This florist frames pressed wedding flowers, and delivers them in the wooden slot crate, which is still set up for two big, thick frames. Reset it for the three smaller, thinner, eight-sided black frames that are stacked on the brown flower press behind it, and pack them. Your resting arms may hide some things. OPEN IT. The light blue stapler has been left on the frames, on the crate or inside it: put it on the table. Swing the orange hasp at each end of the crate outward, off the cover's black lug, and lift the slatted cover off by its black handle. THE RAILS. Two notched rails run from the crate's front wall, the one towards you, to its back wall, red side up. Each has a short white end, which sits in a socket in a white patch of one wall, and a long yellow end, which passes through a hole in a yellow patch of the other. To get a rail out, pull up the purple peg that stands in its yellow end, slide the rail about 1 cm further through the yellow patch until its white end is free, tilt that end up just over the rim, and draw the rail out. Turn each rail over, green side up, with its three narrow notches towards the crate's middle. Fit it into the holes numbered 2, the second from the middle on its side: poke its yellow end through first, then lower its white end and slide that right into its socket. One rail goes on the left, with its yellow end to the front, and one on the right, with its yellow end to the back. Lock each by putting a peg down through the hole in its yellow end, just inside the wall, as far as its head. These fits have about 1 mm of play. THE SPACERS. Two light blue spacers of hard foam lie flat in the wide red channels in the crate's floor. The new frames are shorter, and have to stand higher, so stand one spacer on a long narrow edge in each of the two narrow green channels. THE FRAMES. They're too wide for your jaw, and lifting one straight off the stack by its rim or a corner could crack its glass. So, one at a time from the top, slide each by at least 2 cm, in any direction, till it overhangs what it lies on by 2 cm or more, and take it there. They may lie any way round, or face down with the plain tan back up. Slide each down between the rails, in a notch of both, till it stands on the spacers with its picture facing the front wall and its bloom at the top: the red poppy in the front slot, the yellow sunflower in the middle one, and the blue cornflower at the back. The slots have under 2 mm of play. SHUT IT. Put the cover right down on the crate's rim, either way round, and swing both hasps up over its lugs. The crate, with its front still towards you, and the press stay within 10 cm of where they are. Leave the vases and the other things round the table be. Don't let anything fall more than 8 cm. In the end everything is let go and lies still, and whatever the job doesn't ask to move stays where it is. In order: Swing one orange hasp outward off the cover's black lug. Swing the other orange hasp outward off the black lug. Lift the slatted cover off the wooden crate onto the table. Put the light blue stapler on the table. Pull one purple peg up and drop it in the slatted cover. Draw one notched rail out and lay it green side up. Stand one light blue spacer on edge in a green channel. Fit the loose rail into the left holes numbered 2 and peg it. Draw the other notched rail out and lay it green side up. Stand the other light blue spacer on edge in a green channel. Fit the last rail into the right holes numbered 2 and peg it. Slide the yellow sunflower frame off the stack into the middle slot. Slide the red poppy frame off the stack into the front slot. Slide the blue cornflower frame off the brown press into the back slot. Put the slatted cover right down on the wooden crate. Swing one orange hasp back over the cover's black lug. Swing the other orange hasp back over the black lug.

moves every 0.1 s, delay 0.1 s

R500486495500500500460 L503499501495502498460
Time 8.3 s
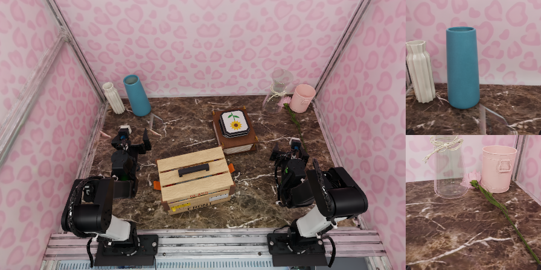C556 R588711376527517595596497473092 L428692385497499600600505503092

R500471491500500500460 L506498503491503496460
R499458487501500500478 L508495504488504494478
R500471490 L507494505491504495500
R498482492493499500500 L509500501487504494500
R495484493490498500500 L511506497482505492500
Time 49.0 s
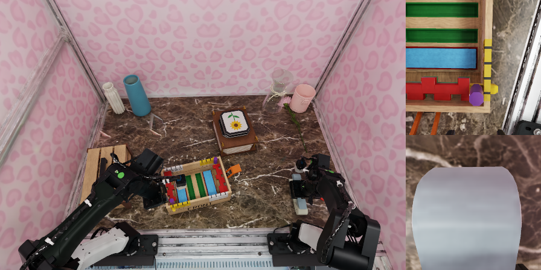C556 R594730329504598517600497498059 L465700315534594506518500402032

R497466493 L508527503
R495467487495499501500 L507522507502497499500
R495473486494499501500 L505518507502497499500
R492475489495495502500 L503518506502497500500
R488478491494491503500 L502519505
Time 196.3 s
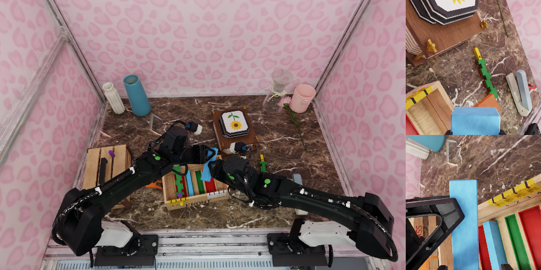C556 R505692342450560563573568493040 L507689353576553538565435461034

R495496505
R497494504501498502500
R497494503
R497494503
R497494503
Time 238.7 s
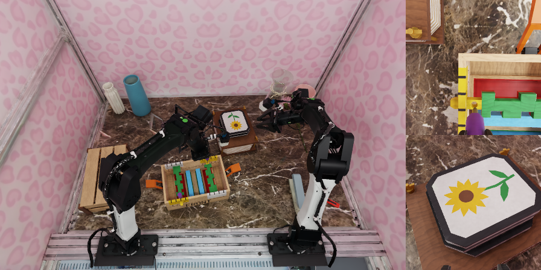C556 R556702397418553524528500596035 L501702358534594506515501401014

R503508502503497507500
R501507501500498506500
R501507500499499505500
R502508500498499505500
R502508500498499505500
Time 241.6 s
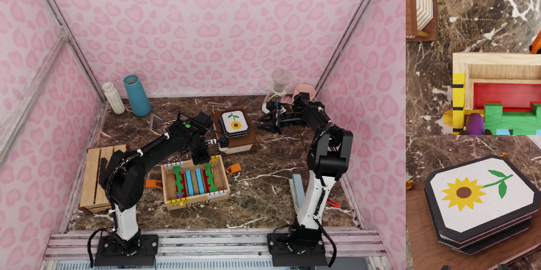C556 R556705398415547523526499597035 L501711358533594505515500401014

hold
hold
L500500500501500499516
L500500500501500499516
L500500500501500499514
L502495502
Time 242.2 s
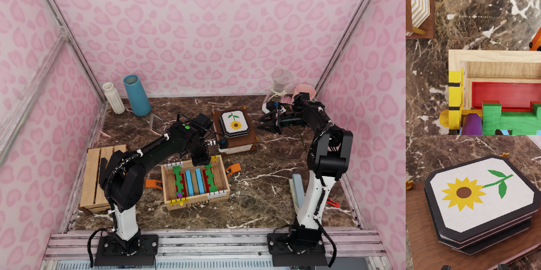C556 R556705398415547523526499597035 L500713357533594505515499401029

L502495502
L501495502
R501498507496505502500 L501481502
R501497514492510504500 L500466503
R501496514492510505500 L500464503
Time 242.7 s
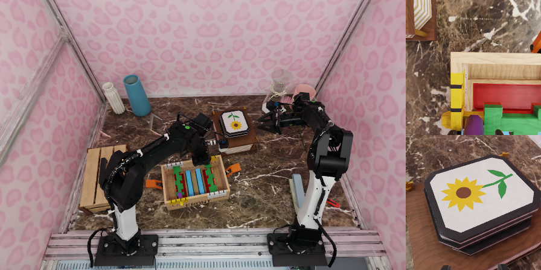C556 R556705398415547524529503596035 L501711358534594505515500401029

R501495518490512507500 L504465512503496495476
R501495520488514509500 L504474516503493493476
R501494523486516511500 L508480528505489489490
R501494523485517513500 L514482540508486485500
R500494518489513511500 L515485535508489487500
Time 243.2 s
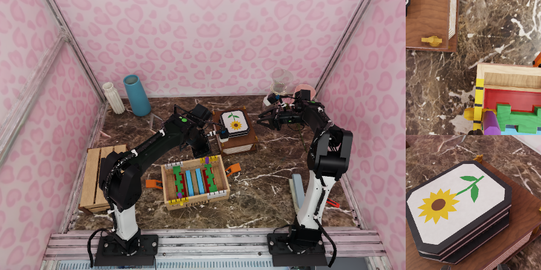C556 R557704404416545531543518589035 L503703364540591511521503402002

R499493517489512513500 L517487539509488484500
R499490519489512514500 L518490543509487482500
R499488520488513516500 L516493549510486480500
R499488520487513517500 L514495552510485479500
R499489519486513519500 L513496552510485478500
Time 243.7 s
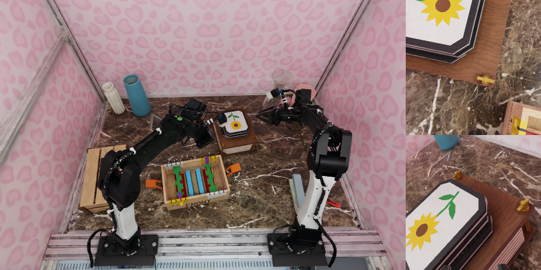C556 R557703410417540539554542573035 L507698379555578531539508409002

R499487518486512519500 L513496551511486477500
R499487517486511520500 L510495549511487476500
R499486516487510520500 L508492549512488475500
R499487514487509520500 L506495545512489475500
R499488512487508521500 L505498541513490476500
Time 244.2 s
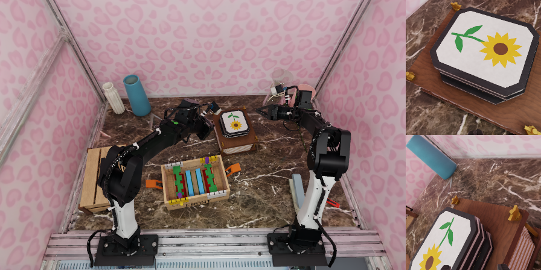C556 R556700414416531545553568551035 L509699395566558548556505417002

R499488511487506520500 L508513530510494482500
R499488509488505519500 L511524521508497488500
R499490508492503515500 L511523515506498492500
R498494505490503516500 L514515512505499495500
R498496504488503517500 L518505511505499496500
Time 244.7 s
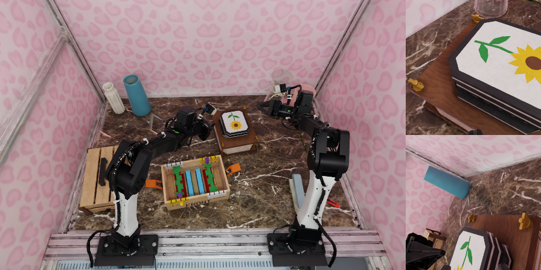C556 R556696417415522547540586533035 L511709401570547554561501421002

R498497502486502519500 L515499510505499497500
R498496501486502520500 L512497508504499497500
R498496500485501520500 L509494509504499498500
R498498498485500520500 L506494510504498498500
R498506498486499518500 L506495509504498499500
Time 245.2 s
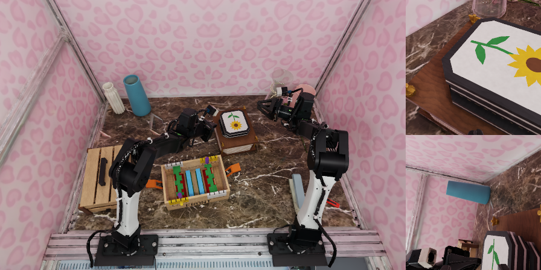C556 R555692416413513547521597513035 L513710401571545554560501420002

R498515497487498516500 L506495509504498499500
R498523498491498511500 L505497507503499499500
R499525499495499507500 L504498505
R499522500499499504500 L501500503
R500520500
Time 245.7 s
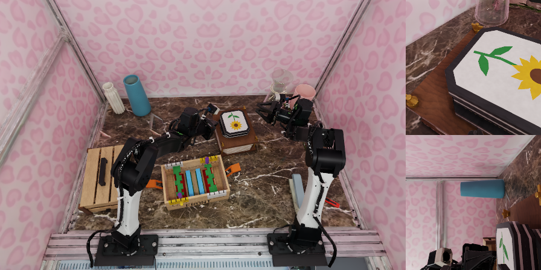C556 R554696415411506545505600496035 L514709404571542557561503421002

R500519500
R500520500
R500520500502500501500
R500521500
R500521499
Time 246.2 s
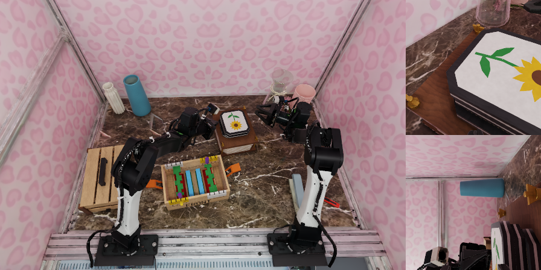C556 R554699415411504544503600496035 L514709404571542557561503421002

R500518499
R500514499
R500512500
R500512500
R500513500
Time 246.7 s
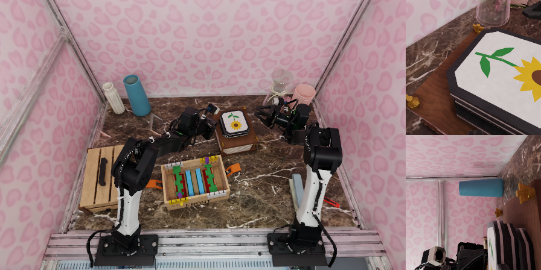C556 R554700414411504544503600496035 L514709404571542557561503421002

R500513500
R500511500
R500506499
hold
R500498500
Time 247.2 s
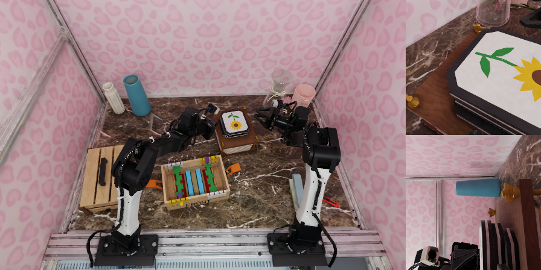C556 R554704414411504545503600497035 L514709404571542557561503421002

hold
hold
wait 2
R500505499 L500501498
R500509498 L501502497
R498512497 L501503496
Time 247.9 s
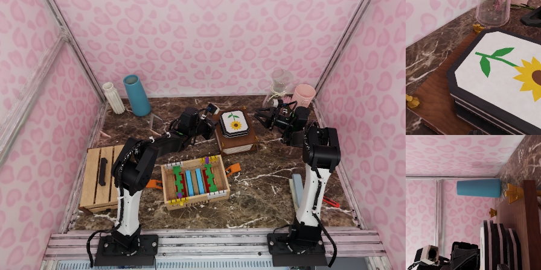C556 R554703414411503545503600499035 L514709404571542557561503421002

R496512496 L501503495
R494508497 L504504495
R491503498 L506504496
R493500500 L507503498
R495500500 L508503500
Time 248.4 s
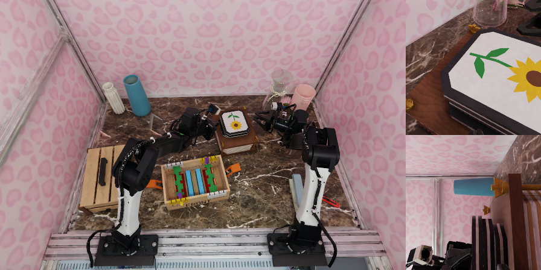C556 R554707413411504545503600498035 L516709402571542556560503420002

R495500500 L508501502
R495500501 L508498503
R495500501 L510498503
R495500501 L511499503
R496500501 L512501503
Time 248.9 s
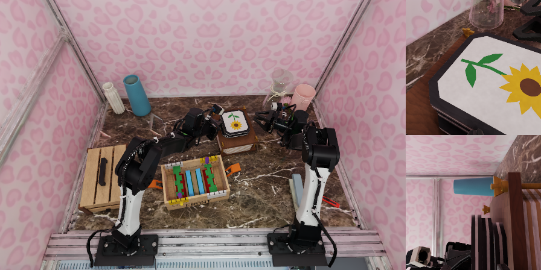C556 R554707413411504545503600498035 L520709403572541556560503420002

R496500501 L513502502
L513504501
L513505501
L508506500498499501500
L507507500497499501500
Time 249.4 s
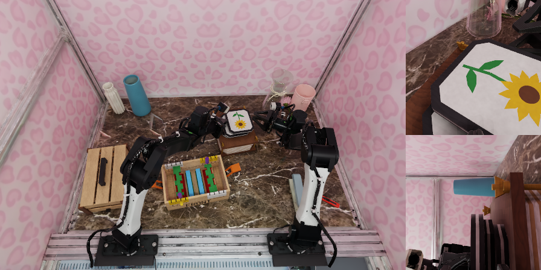C556 R553707413411504545503600498035 L525708405572540557560504420002

L506507499497499502500
L508507500497499502500
L509507499498499502500
L509507498498499501500
L508508498497499502500
